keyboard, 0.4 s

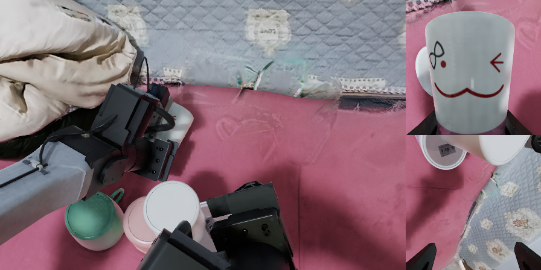R 70 464 83, 19 76 62, -35 -54 77, 92. L -86 684 255, 25 90 37, 92 -9 -39, 67. Camera 744, 0 92 38, 100 0 0

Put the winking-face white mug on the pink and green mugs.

R> d3 r1 L> a1 r3 x41
